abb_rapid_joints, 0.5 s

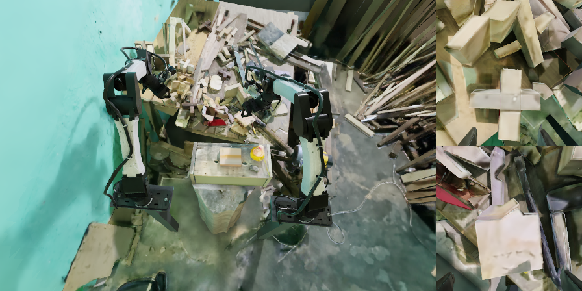R joints 18 134 101 -46 -19 -16, 443 -95 131, 7 37 -93, 59 -76 -26, 91. L joints 9 138 107 -46 20 51, 514 319 131, 27 -30 -91, -71 -70 2, 50. Camera -199 13 1020, 45 3 -89, 9 -100 2
T_ROB_R: MoveAbsJ [18.3,134.3,100.6,-45.8,-18.6,-15.5], vmax, fine, tool0;
T_ROB_R: g_MoveTo 91.4;
T_ROB_L: MoveAbsJ [8.5,137.5,106.5,-45.6,20.4,51.3], vmax, fine, tool0;
T_ROB_L: g_MoveTo 50.2;

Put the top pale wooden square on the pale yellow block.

T_ROB_R: MoveAbsJ [18.4,140.3,106.7,-47.7,-20.0,-20.4], vmax, fine, tool0;
T_ROB_R: g_MoveTo 91.8;
T_ROB_L: g_MoveTo 49.8;
